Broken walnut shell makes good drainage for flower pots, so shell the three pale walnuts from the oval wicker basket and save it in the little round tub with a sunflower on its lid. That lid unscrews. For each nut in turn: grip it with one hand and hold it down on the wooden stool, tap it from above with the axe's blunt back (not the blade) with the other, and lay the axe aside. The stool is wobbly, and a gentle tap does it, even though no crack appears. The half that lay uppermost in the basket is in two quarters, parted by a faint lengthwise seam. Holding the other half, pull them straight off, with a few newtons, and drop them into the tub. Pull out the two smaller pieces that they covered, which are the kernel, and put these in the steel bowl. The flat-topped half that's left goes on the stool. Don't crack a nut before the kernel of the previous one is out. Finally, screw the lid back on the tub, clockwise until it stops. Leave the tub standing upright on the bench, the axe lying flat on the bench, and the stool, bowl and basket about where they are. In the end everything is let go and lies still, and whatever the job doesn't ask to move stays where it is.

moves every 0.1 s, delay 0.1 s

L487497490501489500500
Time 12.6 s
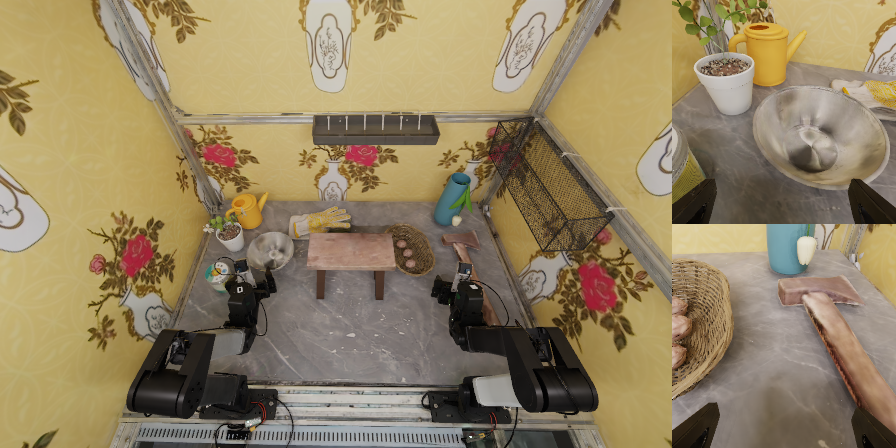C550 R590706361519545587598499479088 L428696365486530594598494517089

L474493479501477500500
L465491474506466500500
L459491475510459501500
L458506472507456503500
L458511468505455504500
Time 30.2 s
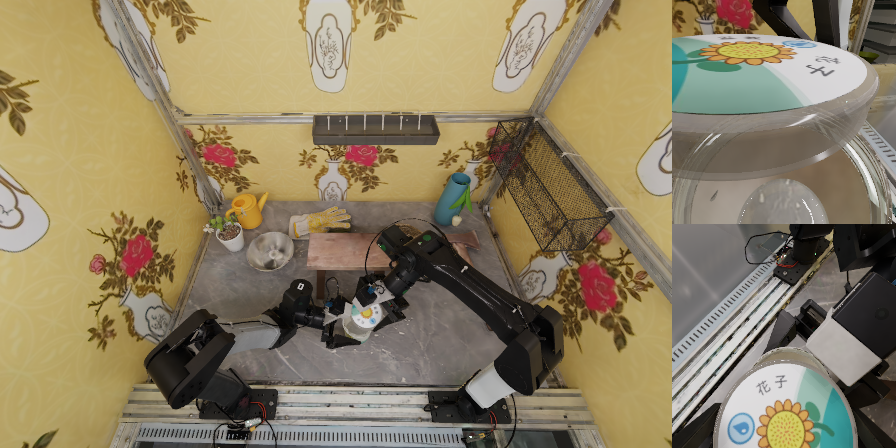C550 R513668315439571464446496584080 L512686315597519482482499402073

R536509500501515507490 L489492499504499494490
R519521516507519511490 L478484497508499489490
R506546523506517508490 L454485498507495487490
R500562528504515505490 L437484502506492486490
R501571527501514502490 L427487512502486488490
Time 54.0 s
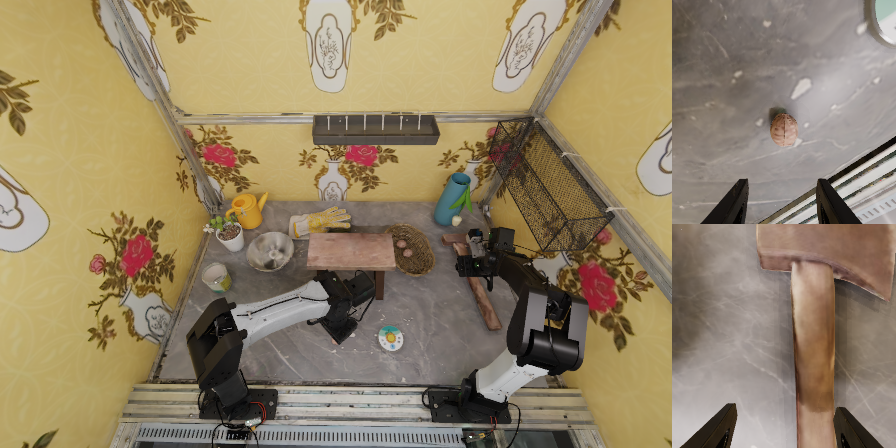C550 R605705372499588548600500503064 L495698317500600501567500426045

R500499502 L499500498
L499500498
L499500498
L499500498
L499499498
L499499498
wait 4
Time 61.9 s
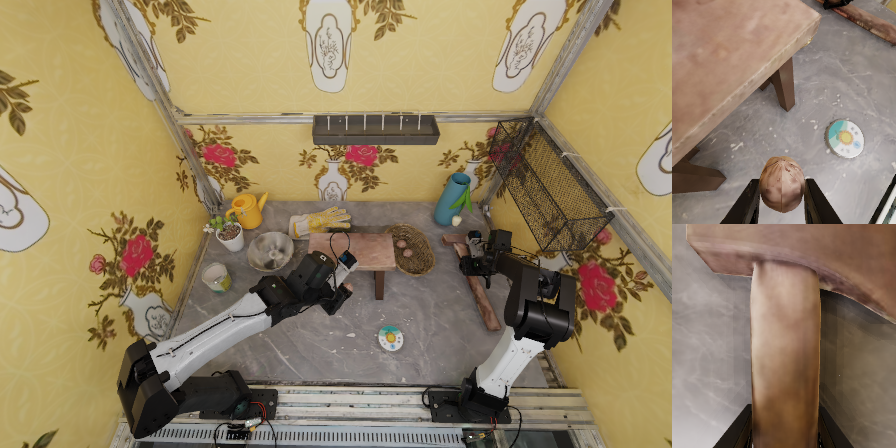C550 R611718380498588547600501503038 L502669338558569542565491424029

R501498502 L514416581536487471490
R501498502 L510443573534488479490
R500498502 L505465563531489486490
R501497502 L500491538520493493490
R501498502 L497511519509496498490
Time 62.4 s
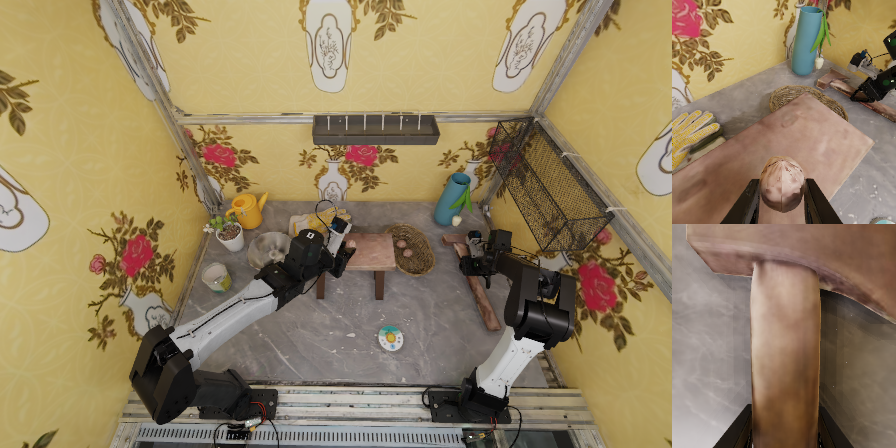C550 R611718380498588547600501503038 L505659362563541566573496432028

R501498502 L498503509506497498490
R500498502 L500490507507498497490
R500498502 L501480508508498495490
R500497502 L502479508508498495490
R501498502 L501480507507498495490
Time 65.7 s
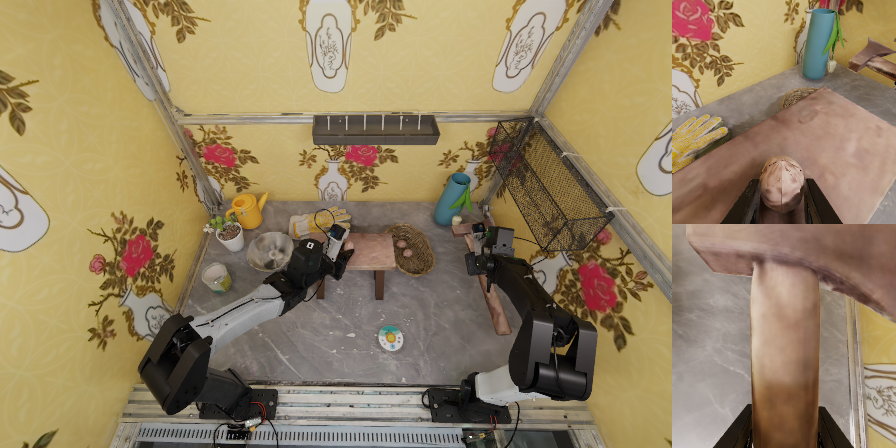C550 R607690369526577558595469499038 L505666366562535570575499434028

R432370526547464467490 L494543492488500509490
R430365530550462469490 L494543491488500509490
R430363526551463469490 L494543491488500509490
R429361520552464470490 L494543491488500509490
R427356513554466471490 L494543491487500509490
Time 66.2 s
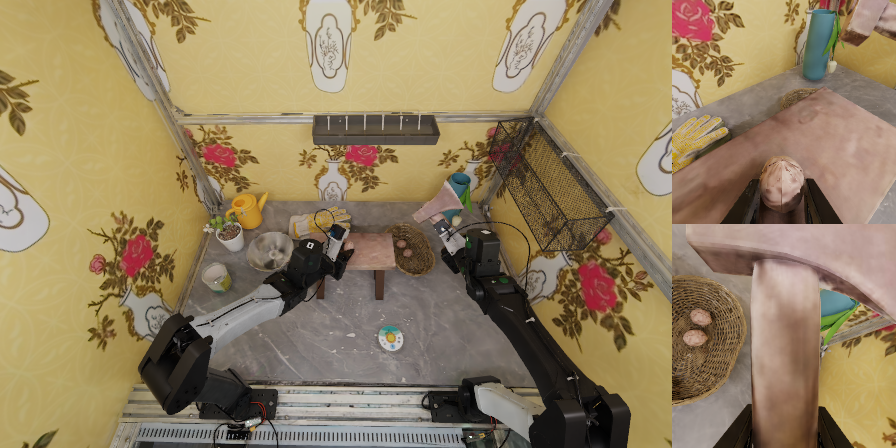C550 R578661370509546588571435527038 L505666366562535570575499434028

R425345507558467473490 L494543491487500509490
R432342501561472478490 L494543491487500509490
R439344495561477483490 L494543491487500510490
R450362492556484490490 L494543491487500510490
R458380490550489495490 L494543491487500510490
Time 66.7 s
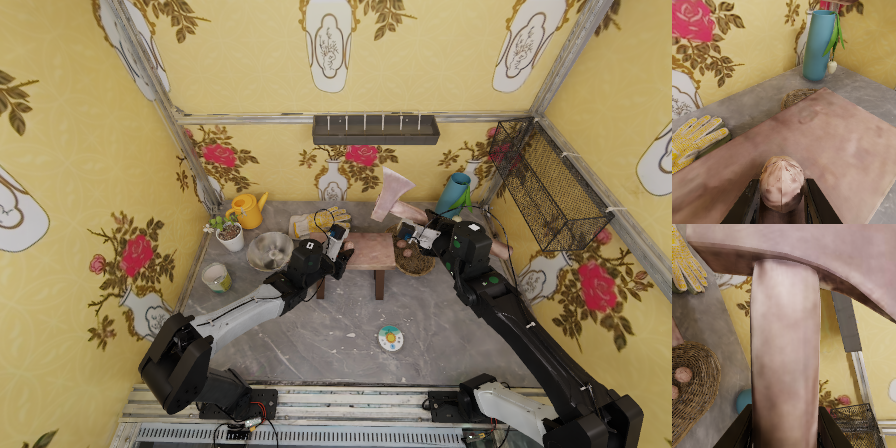C550 R551637370478520596532409526038 L505666366562534570575499434028

R467408491540492501490 L494543490487500510490
R474429491532495506490 L494543490487500509490
R486434494528498509490 L494543490487500510490
R495434497527500511490 L494543490487500510490
R500434500527501512490 L494543490487500510490
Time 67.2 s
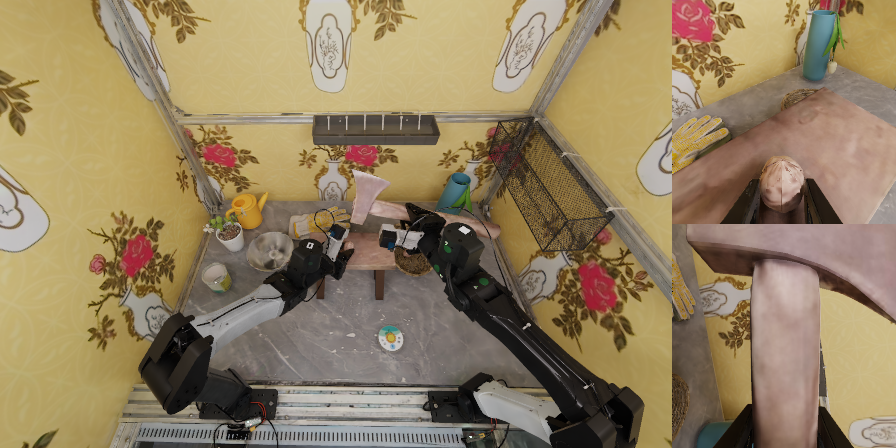C550 R539629367466510594520404517038 L505666366562534570575499434028

R502435501527502512490 L494543490487500510490
R501435500526501512490 L494543490487500509490
R500436500526501511490 L494543490487500510490
R500436500526501511490 L494543490487500510490
R500436500526501511490 L494543490487500510490
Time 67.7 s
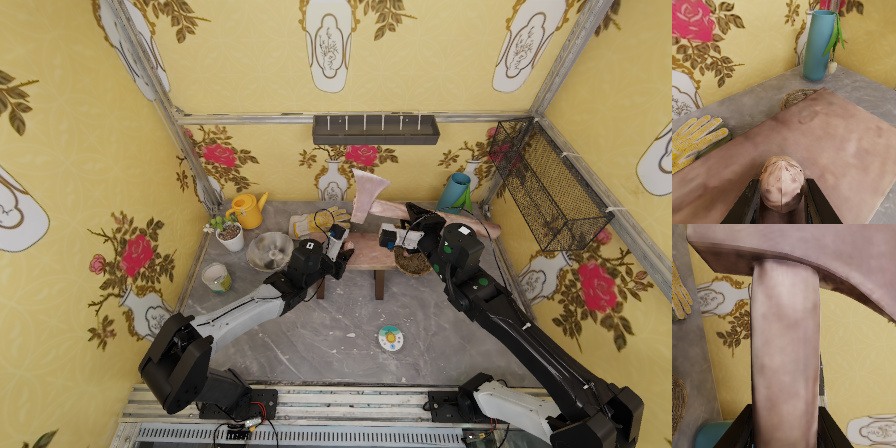C550 R539629368467509594520403516038 L505666366562534570575499434028

R500436500526500512490 L494543490487500510490
R499436499526500512490 L494543490487500510490
R499436499526500512490 L494543490487500510490
R499436499525500512490 L494543490487500510490
R499437499525500512490 L494543490487500510490
R499439501531501516490 L494543490487500510490
R499442504538502520490 L494543490487500510490
R498455496540502522490 L494543490487500510490
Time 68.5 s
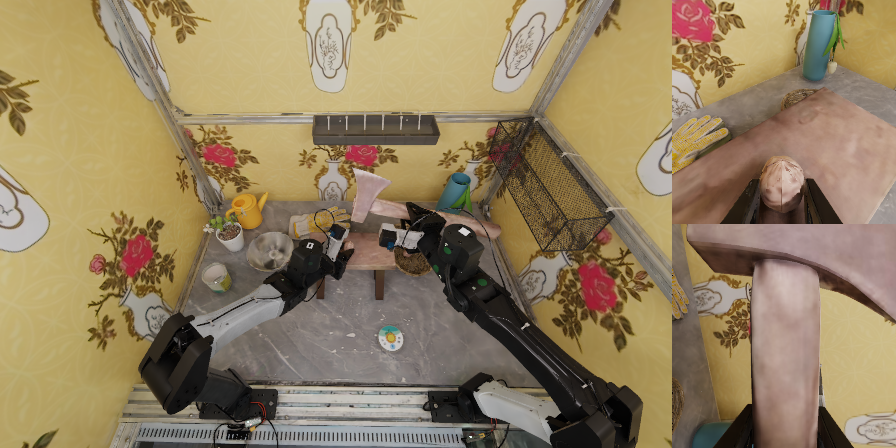C550 R539629368468506594521403513038 L505666366562534570575499434028

R497463487540501524490 L494543490487500510490
R493521487528500517490 L494543490487500510490
R489575491517498510490 L494543490487500510490
R491563492516498510490 L494543490487500510490
R494546493515499509490 L494543490487500510490
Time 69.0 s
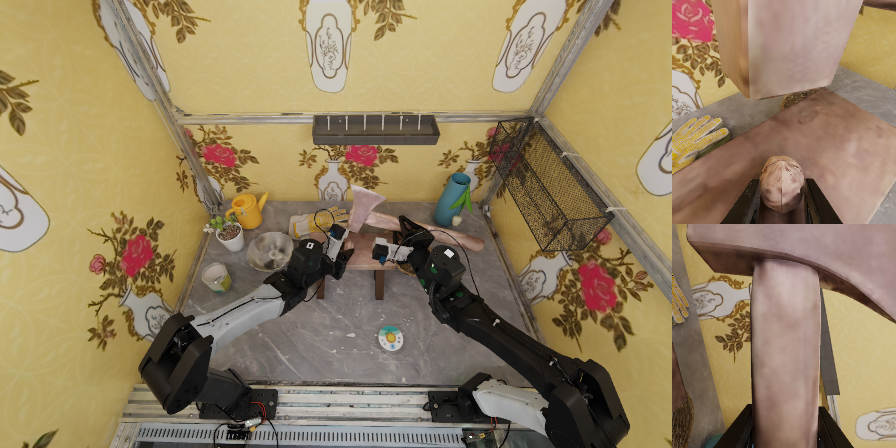C550 R537647370468500595524403508038 L505666366562534570575499434028

R495492492507498504490 L494543490487500510490
R492435492501495496490 L494543491487500510490
R496393501506494494490 L494542491487500510490
R502359509517492500490 L494543491487500510490
R514373518520496514490 L494543490487500510490
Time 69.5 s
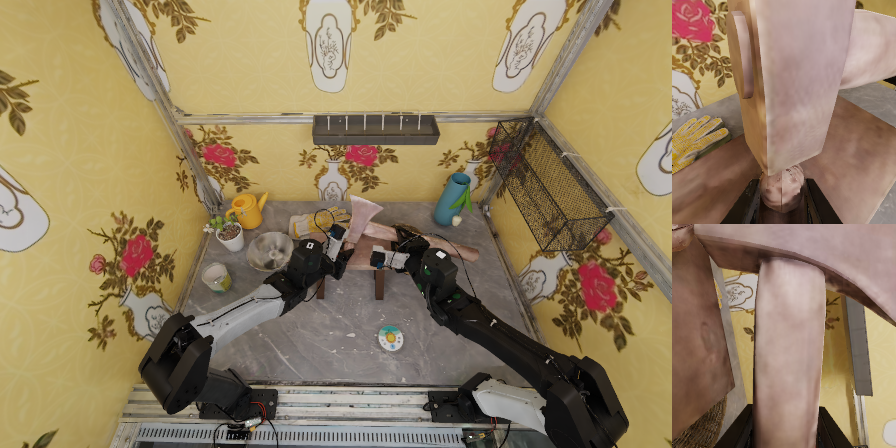C550 R537654369469513594521404520038 L505666366562534570575499434028

R527400522516501523490 L494543490487500510490
R539453518503508531490 L494543490487500510490
R544493513490512536490 L494543490487500510490
R554516505485517541490 L497514496494500505490
R564525498485522545490 L500486501500500500490
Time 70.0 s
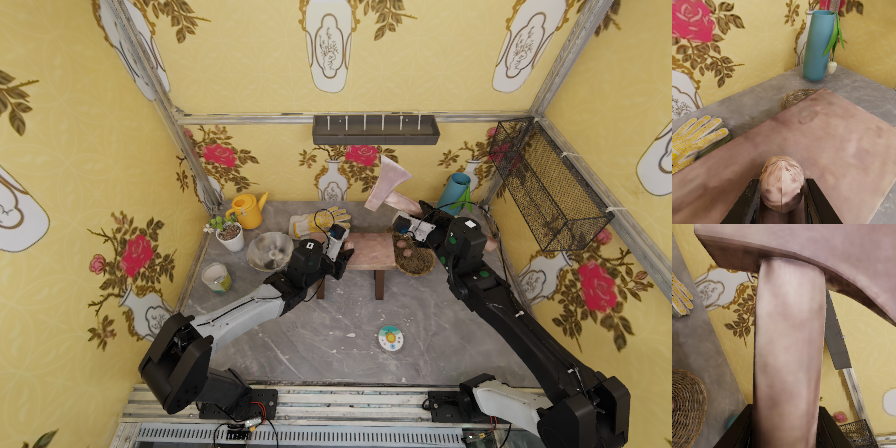C550 R549636376474513596539411523038 L505666366562534570575499434028

R570527494488525545490 L510475486501511496490
R571523495491527543490 L519464471503522491490
R567523502492527540490 L521457449507533486490
R562529508490526538490 L520451432510541482490
R554537516487525535490 L512455421511543481490
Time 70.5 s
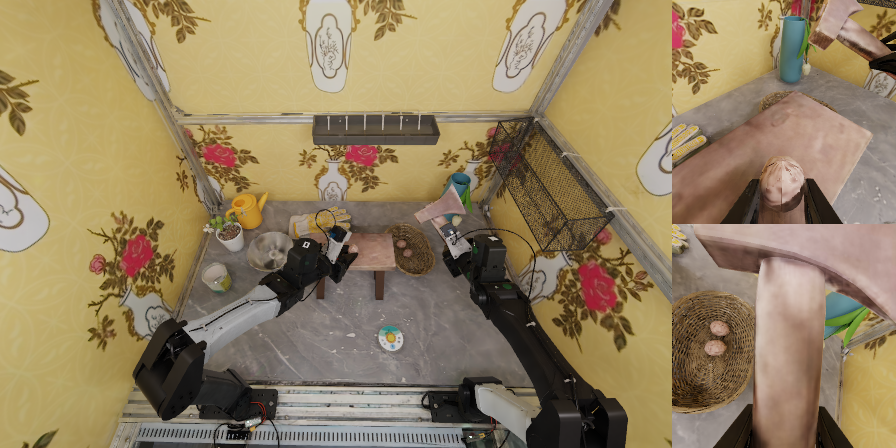C550 R583668368503551586587456523038 L508663358575531558562495422028

R548549522483523532490 L508457418512543481490
R535553524484518527490 L506460419512542482490
R526547527488514521490 L506460420513541483490
R514534531499507512490 L502466430512536485490
R509526534506502506490 L498472438512532487490
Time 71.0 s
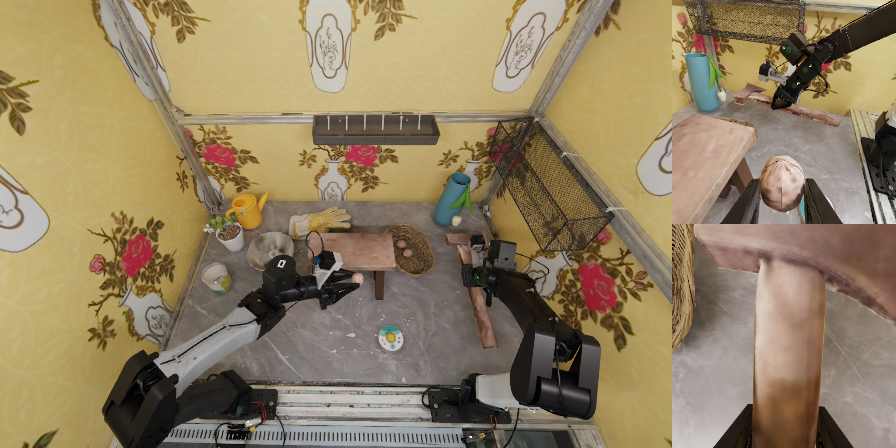C550 R602701363506584554600494498038 L509655332598512518519493402028

R501531517503499504490 L492482457509521491490
R495543499496498504490 L487489474506511494490
R494533497497498503528 L488489486504505496490
R495521502500498502528 L493488490504504496490
R498508509504498501518 L498487492504504496490
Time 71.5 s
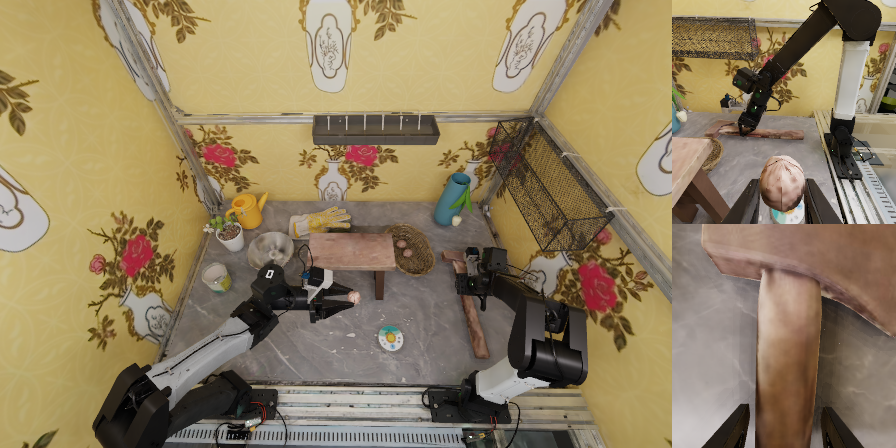C550 R602715361503590544600499496047 L506654322600505501501497400028

R496512502 L499488493503503497490
R495515497498498503500 L499489494503502497490
R495516495497498503500 L499490495502502498490
R494517494496498503500 L499490495502502498490
R494517494496498503500 L499490495502502498490
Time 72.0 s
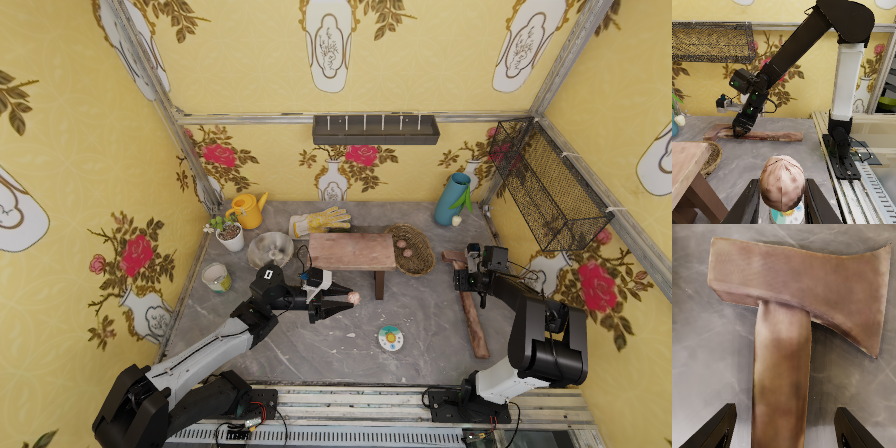C550 R603713365505586550600497496065 L505653321600504499499498400028

R494517494496498503500 L499490495502502498490
R494517494496498503500 L499490495502502498490
R494517494496498503500 L499490495502501498490
R494517494496498503500 L499491496
R494517494496498503500 L499493498
R494517494496498503500 L500496499
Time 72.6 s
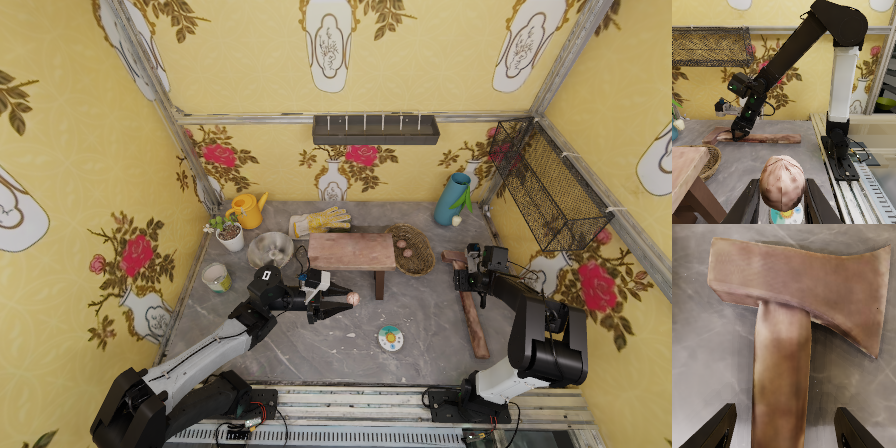C550 R603713365504586551600497496065 L505651320600503498498500400028

R495517493496499503500 L500497500
R496516493495499503500 L500497500
R497513493496499502500 L501497500
R498508495497499501500 L500497500
R498507495 L500497500
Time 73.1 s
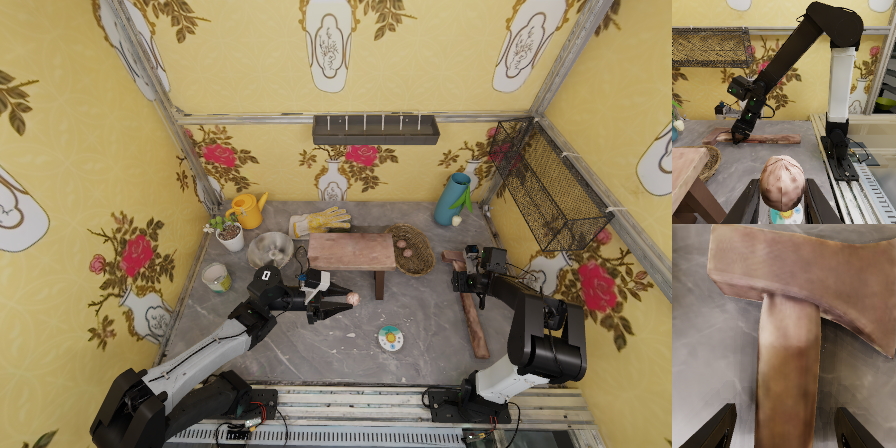C550 R602715364502587549600499497065 L505651320600503498498500400028

R498507495 L500497500
R498507495 L501497500
R498507495 L500497500
R498507495 L500497500
R498507495 L501497500
R499507496 L500497500
R499505497 L500497500
R499503498 L500497500
R499501498 L500497500
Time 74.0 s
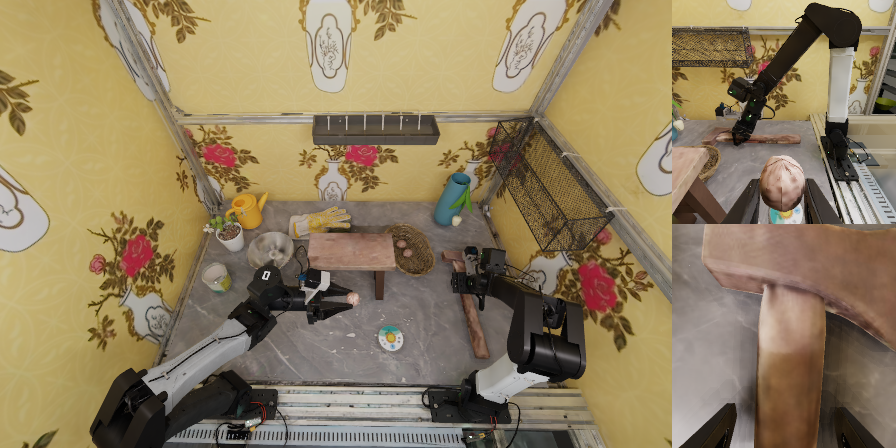C550 R602717363502588548600500497065 L505651320600503498498500400028

L500497500
L500497500
L500497500
L501497500
R496490494497499502500 L501499500
R493480490495499504500 L500501501
R480463496502503514500
R470445508511509523500
R454438505515510533500
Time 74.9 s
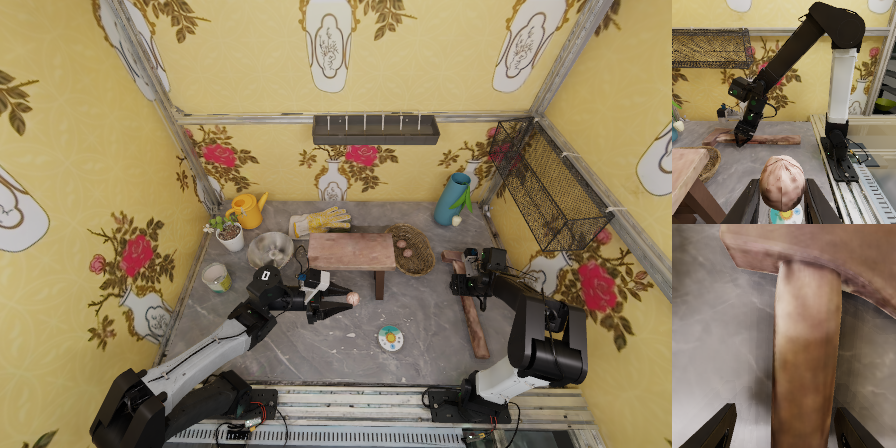C550 R599714360496589545600507496065 L505651319600502498498500400028

R440439498514509541500 L500502501
R431445487511505545500 L501502501
R427453478507501546500 L501503501
R429455475504497546500 L501503501
R431452475503494545500 L501503501
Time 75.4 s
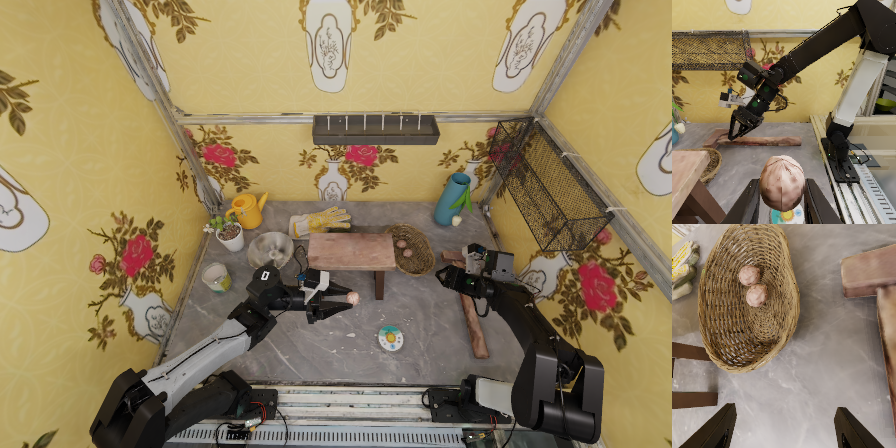C550 R578694357463571560585551492065 L505650319600501498498501400028

R434449475502490543495 L501504500
R435447473502488542495 L501504500
R437444472500485541500 L501504500
R439442471498482539500 L501504501
R442437469496479537500 L501504501
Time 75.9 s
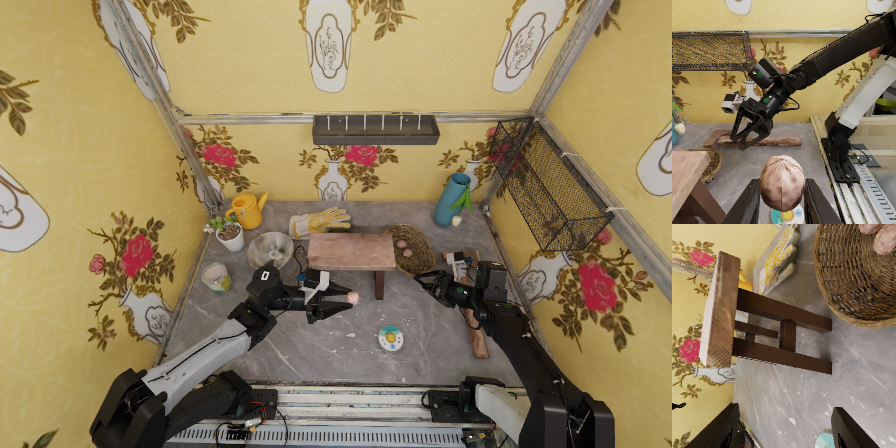C550 R553680346426542553550587500061 L505650319600501498498501400028

R444435466495477535500 L501504500
R448436460493475531500 L500503500
R451436456492474527500 L500503500
R457441455492476522500 L500503500
R460447454492477518500 L500503500
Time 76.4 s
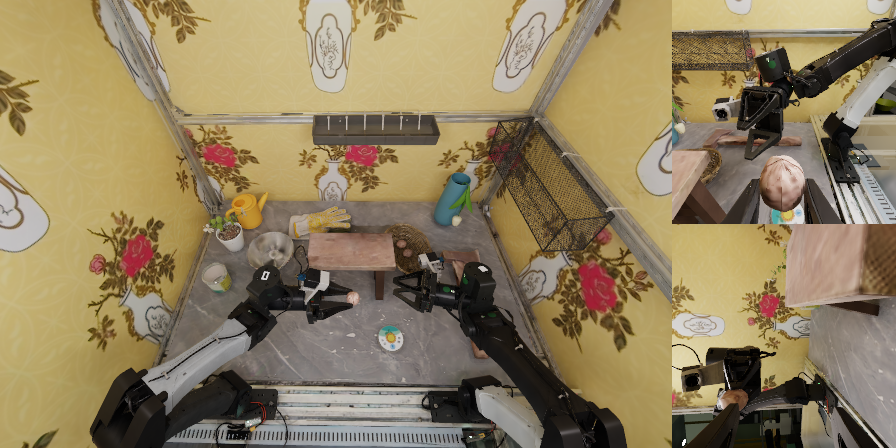C550 R531661332404512524512599499061 L505650320600501498498501400028

R465461465497485512500 L500503500
R468473478502492508500 L500503500
R475484489502496504500 L500503500
R480490496501499502500 L500503500
R488490502 L500503500
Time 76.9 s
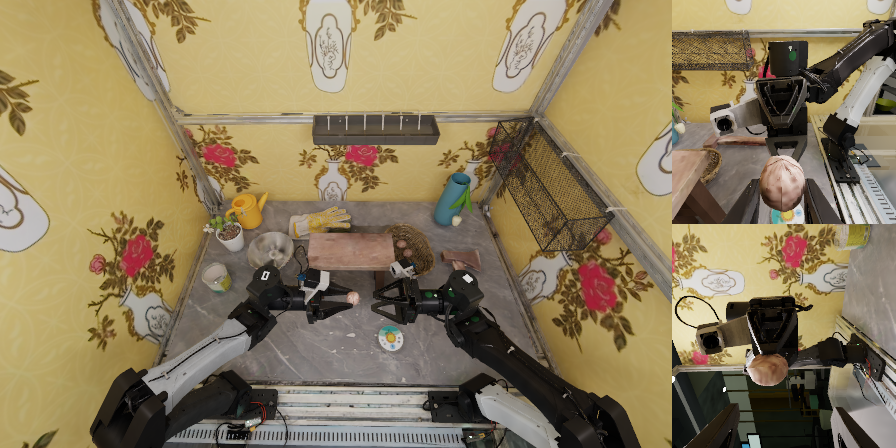C550 R517654319400502501502600493061 L505650320600502498498501400028

R494486504504503503500 L500503500
R497484506505503503500 L500502500
R498484505505503503500
R498484505505503503500
R498483505505503503500
R498483504505503503500
